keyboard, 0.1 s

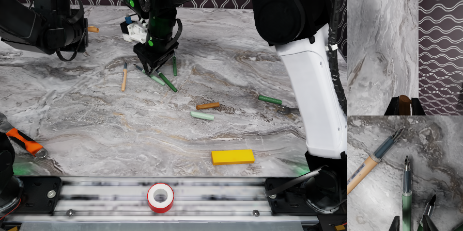R -46 459 544, -18 97 15, 64 0 77, 26. L -243 398 636, -1 47 89, 5 -88 46, 15. Camera 489, 2 77 64, 100 -3 0

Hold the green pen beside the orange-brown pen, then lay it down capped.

R> f4 L> x15
